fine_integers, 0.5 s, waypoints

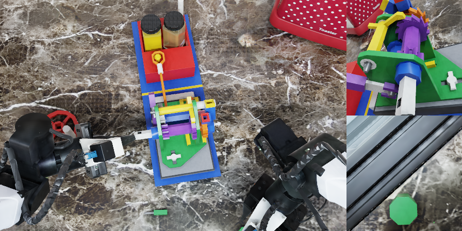R 82 -158 55, -35 34 -87, 68 73 1, 45. L 237 92 109, 35 -89 -29, -89 -22 -41, 0. Camera 1 -2 853, 36 1 -93, 0 -100 -1
8177,-15758,5492,-9691,-24760,-2657,4478,23686,9235,10889,15192,-16188,15322,0

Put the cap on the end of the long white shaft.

6845,-13977,2401,-8923,-24957,-2930,4476,23692,9263,10875,15190,-16197,15324,0
